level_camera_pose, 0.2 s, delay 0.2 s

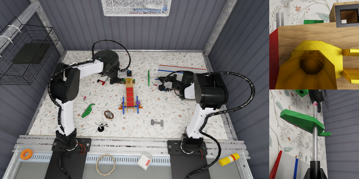R 161 741 588, -72 27 64, 3 -91 42, 13. L -91 770 591, 47 87 16, -2 19 -98, 21. Camera 818, -1 83 56, 100 1 0
R540685397428527564503409542013 L477692398547587516498519402021

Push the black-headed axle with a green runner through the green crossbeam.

R540685397428527564503409542000 L478685400548583529498534406000
